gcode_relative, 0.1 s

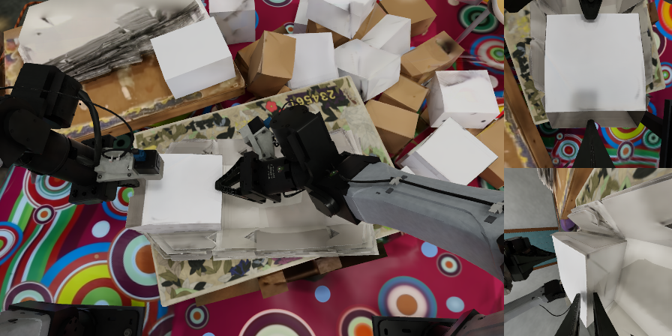R 250 66 83, -4 86 -51, 2 -51 -86, 18. L 243 225 104, 1 -37 -93, -100 -4 1, 0. Camera 93 2 615, 34 3 -94, 3 -100 -2

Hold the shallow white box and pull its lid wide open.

T1 G91 G1 X0.0 Y0.0 Z0.0 A0.0 B0.0 C0.0 S17.5
T2 G91 G1 X-1.4 Y-0.2 Z-2.9
